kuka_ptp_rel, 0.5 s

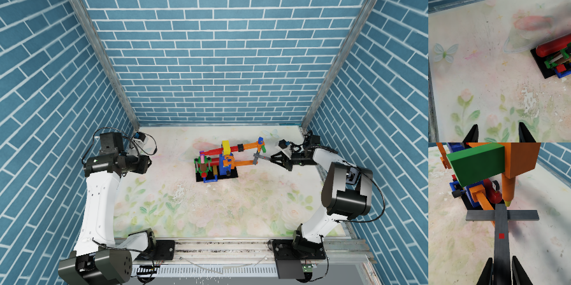R joints -15 99 64 -40 -59 -73, 366 -251 147, 35 79 -51, 92 -40 0, 17. L joints 13 64 70 -61 16 22, 279 322 260, 59 -15 -79, -24 -97 0, 39. Camera -123 35 861, 64 0 -77, 0 -100 -1

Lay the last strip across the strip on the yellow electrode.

R: PTP_REL {A1 3.05, A2 -0.38, A3 -0.94, A4 7.03, A5 2.11, A6 7.32}
R: GRIP(0.0)
L: GRIP(40.2)
